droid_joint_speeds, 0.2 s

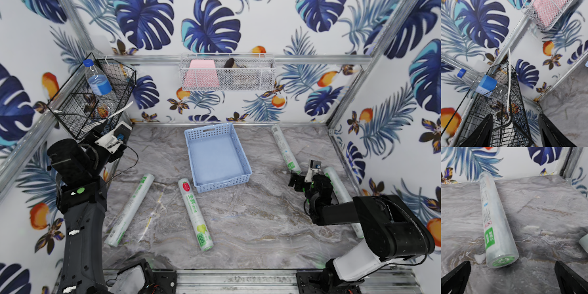R joints 4 96 23 50 9 6, 396 -309 62, 91 -11 -40, -13 -99 -4, 94. L joints 25 63 57 3 27 56, 371 390 370, 100 -4 -6, -8 -58 -81, 52. Camera -56 61 808, 63 0 -78, 0 -100 0

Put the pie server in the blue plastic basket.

[0.00, 0.00, 0.00, 0.00, 0.00, 0.00, 0.00, -0.01, -0.01, -0.02, 0.01, 0.00, 0.00, 0.45]
